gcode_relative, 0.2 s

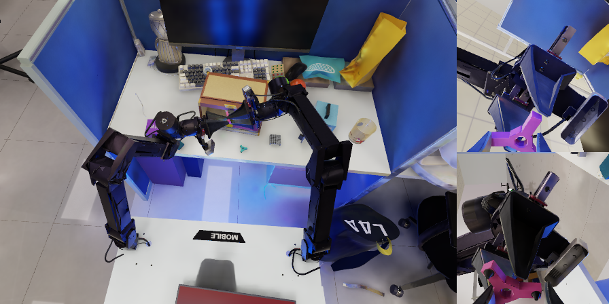R 372 -18 238, -20 95 -25, 3 -25 -97, 32. L 361 4 240, 15 -97 18, 84 3 -54, 34. Camera -118 -21 908, 48 1 -88, 6 -100 2

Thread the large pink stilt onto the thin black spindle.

T1 G91 G1 X-0.1 Y0.2 Z-0.4 A0.0 B0.0 C0.0 S22.1
T2 G91 G1 X-0.1 Y0.2 Z-0.4 A-0.1 B0.0 C0.2 S22.7
